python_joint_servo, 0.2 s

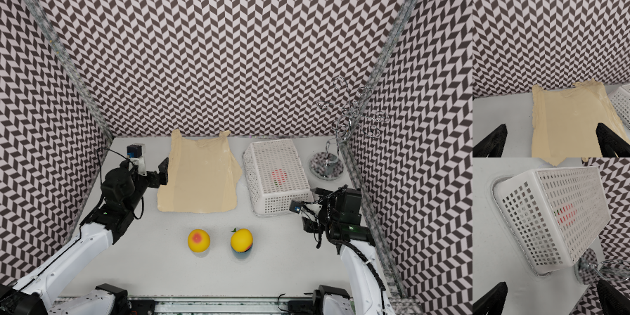R joints -10 55 36 -25 -23 -81, 291 -290 151, 72 26 -65, 70 -28 66, 95. L joints -15 65 41 16 -7 -1, 389 222 271, 98 -15 -16, -15 -99 0, 91. Camera -109 -55 892, 63 1 -78, 0 -100 -1
right.servo_j([-0.174, 0.954, 0.627, -0.434, -0.402, -1.405])
right.gripper.move(0.095)
left.servo_j([-0.269, 1.135, 0.715, 0.276, -0.121, -0.012])
left.gripper.move(0.091)

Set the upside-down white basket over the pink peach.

right.servo_j([-0.163, 0.931, 0.653, -0.418, -0.424, -1.374])
right.gripper.move(0.094)
